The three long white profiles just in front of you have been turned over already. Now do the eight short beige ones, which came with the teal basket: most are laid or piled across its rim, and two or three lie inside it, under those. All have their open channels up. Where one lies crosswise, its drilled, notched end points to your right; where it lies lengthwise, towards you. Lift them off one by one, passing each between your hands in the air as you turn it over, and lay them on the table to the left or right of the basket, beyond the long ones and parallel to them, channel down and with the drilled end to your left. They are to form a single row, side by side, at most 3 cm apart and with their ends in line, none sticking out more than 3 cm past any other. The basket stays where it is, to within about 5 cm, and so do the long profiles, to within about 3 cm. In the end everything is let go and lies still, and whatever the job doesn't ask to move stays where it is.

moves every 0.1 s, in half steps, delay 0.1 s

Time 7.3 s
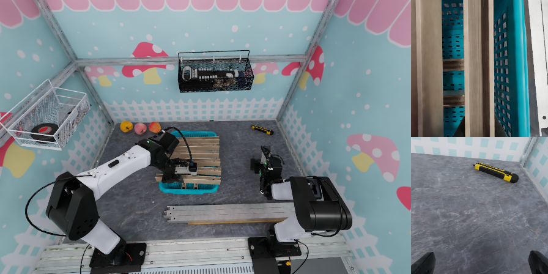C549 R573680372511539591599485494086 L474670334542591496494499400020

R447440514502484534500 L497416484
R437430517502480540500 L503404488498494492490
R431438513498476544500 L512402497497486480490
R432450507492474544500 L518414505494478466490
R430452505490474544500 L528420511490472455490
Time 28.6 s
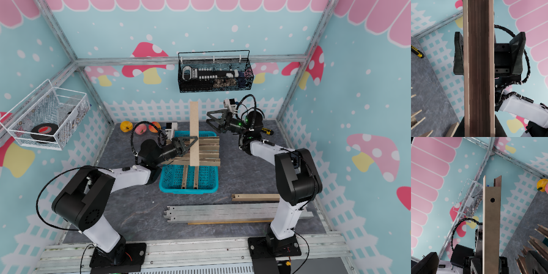C549 R500619382404485525498588547084 L491633362589482542504411454020

R500494498 L496480494508500498490
L498488496
hold
hold
L502504502
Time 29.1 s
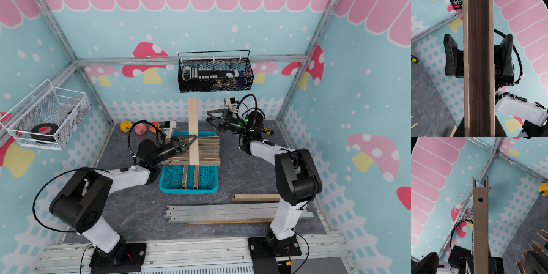C549 R500618382404483525497587549084 L490629361589479541502413450020

L502504500
L502504502
L500504502
L500504502
hold
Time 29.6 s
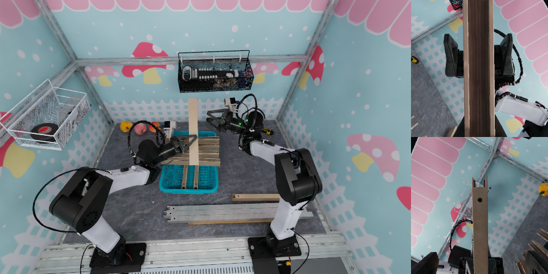C549 R500618382404483525498587549084 L490630361589479541503413450020

hold
hold
hold
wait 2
R486502499
R470502499
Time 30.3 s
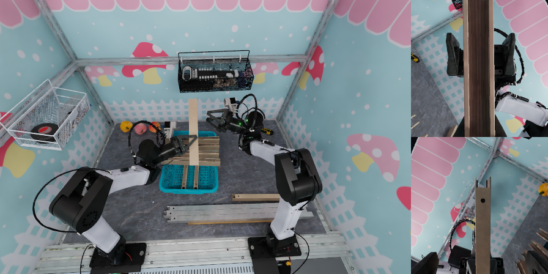C549 R500618382404484525498587549084 L490630361589480541503413451020

R448500500
R432498501
R432496505
R440500509
R465502514
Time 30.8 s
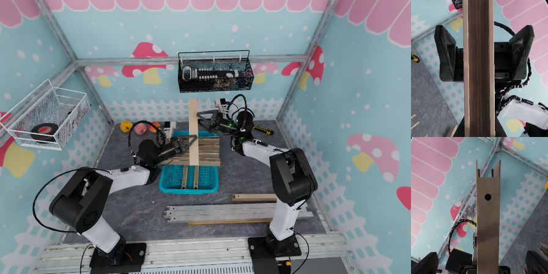C549 R487618379404484522497587549084 L490630361589480541503413451020

R487502517
R499498516
R501496512
R502496510500502500460
R502494510500502500460
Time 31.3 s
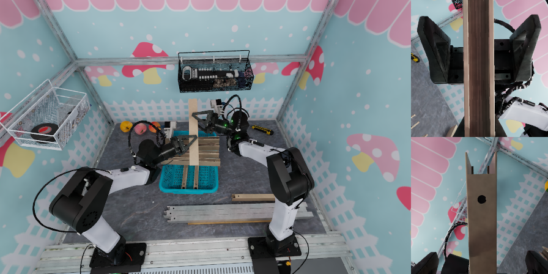C549 R485619380404484524498588548066 L490630361589480541503413451020

R500496508500500500460
R500500504500500500460
R500502502500500500464
R500502498500500500482
R500502498500500500482
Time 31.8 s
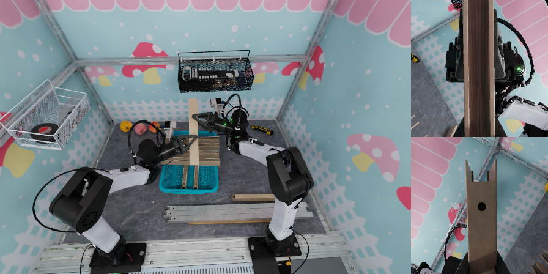C549 R485618381404484524498588548019 L490630361589480541503413451020

R500502500500500500482
L502500500500500500526
L500500500500500500526
L500502500498500500521
L500506500
R502494496 L500508498
R502494496 L500508498
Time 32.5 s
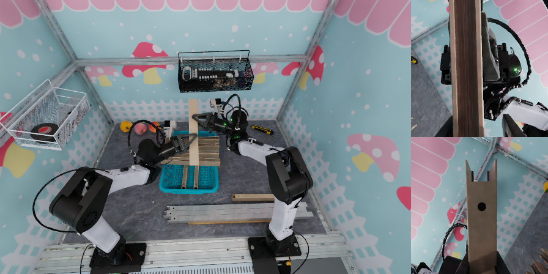C549 R485619381404485524498588548019 L490629361589479541502414450044

R514498493 L486512493
R527500489 L475514487
R545498478506498494490 L463520482502502508500
R562488469515494489490 L453522482507502514500
R568474453527492479490 L457518484519506525500
R567470443533488470490 L467522484526512535500
R557480433536484462490 L475534487526516543500
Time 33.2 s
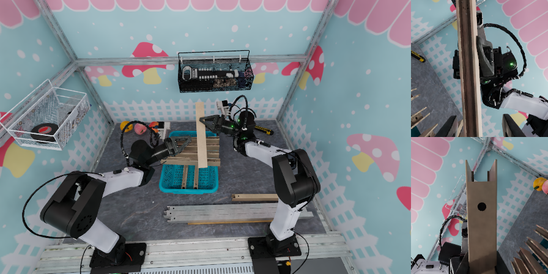C549 R496621379403492524506585553019 L483630359591484539509418444044

R553496428534480458490 L480544491524518549500
R553514432530478455490 L480542491522518551500
R555520434528478453490 L478542489522520551500
R555526431526476453490 L477546487520520551500
R556532423524474453490 L475554487516522553500
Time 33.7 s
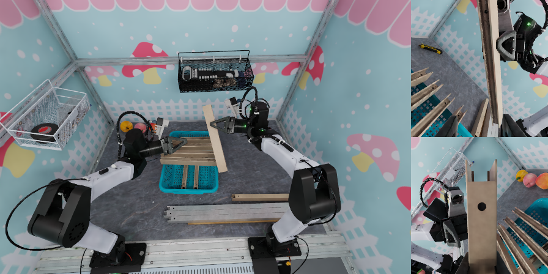C549 R506621372403515518523568570019 L478633359595505529525434429044

R558542415520472455490 L475558485514522553500
R558550411518472455490 L473558481512524553500
R560560413516472455490 L471564477510526553500
R560568417512472455490 L469572477505526554500
R558574423510470456490 L467580476501526554500
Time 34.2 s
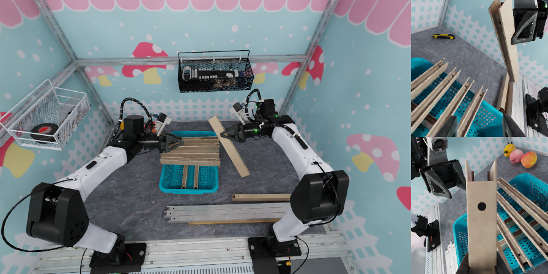C549 R517629361410541512531546583019 L474635360593529521533457416044

R558576425510470456490 L465580474499526554500
R541554440505476470490 L471568475496520540500
R541552444505478472490 L471562475496520538500
R541558442505478472490 L469558477496520540500
R537552446501482476490 L473548485496516534500
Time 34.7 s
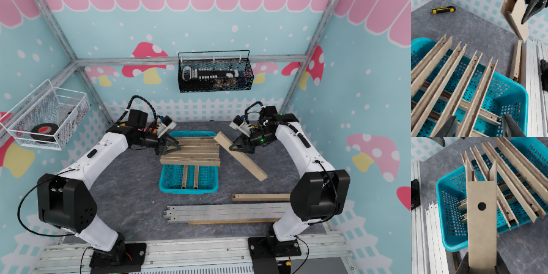C549 R526642354421561505529529591019 L470641358585551513531471409044

R539552442503480474490 L471546483498518536500
R539548442507480474490 L471548479496520538500
R537542444507482476490 L475544483496518534500
R539548444507482476490 L475546481496520534500
R538552448507480474490 L475548477494522536500
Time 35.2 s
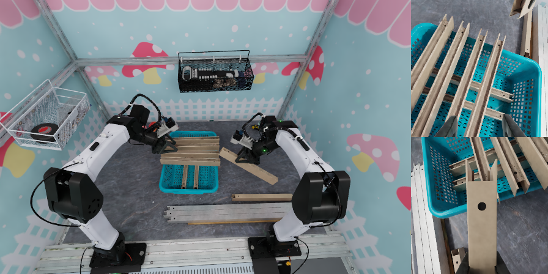C549 R534654348434575501523519596019 L466644359575565510526484405044

R536552452507480478490 L477542479494520534500
R536556454507480476490 L477542479494522534500
R538560456509478476490 L477542475494524534500
R536558456509480476490 L477542479495522532500
R538560458509478476490 L477542477495524532500
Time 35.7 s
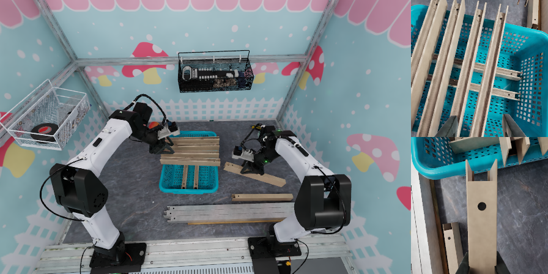C549 R541668341448585498513510599019 L463647359562578506516495402044

R536558462509480478490 L477540477493522532500
R532554465509482482490 L479536479493522530500
R525542469507484484490 L481534479491518526500
R521532475507486488490 L483534477489514522500
R517524477504488492490 L485532477489512518500
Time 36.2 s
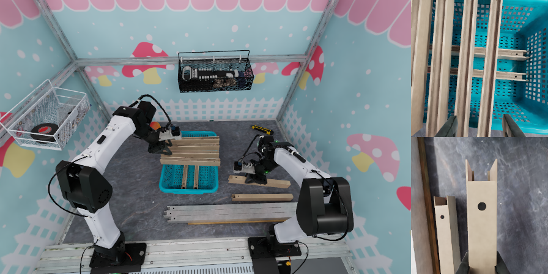C549 R547680337460592499503503600019 L460649359551586505506502400044

R513520475502492494490 L487528479489510516500
R509516474500494496490 L491526482487510513500
R507512474498494496490 L493524482487508511500
R505510474498494498490 L493526482487508511500
R505510474496496498490 L493526480486506509500
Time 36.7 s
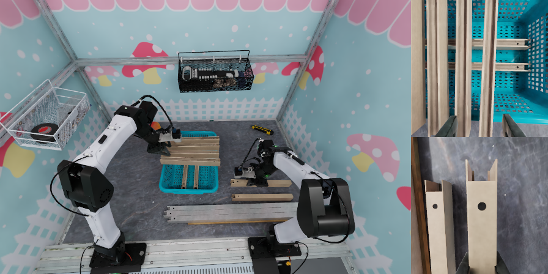C549 R549684336465594501498498600019 L459650359546589505501505400044

R505510472496496498490 L493526480486506509500
R503506472 L493524480486504509500
R501500474 L495522480486504507500
R499496476494498502490 L497522480484502505500
R497494476494500504490 L497520482484502505500
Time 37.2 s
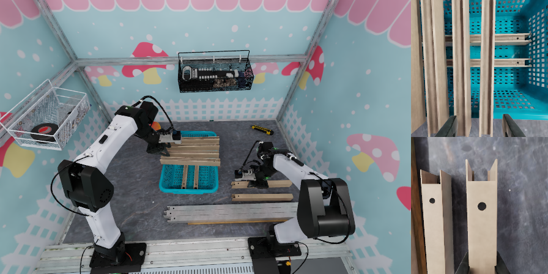C549 R550686336467594501496497600019 L459651358543590503499505400044

R497494476492500504490 L497518484486502503500
R497494474492500504490 L499512488490502502500
R495494476492500504490 L498504490
R497496478492500504490 L500500494
R497498484494500504490
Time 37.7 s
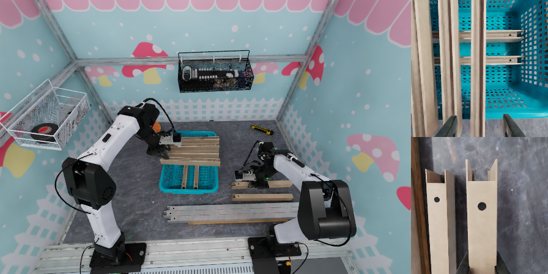C549 R550686334467594500495498600019 L458653356542591497498498400044

R496500490
R496500496
hold
hold
hold
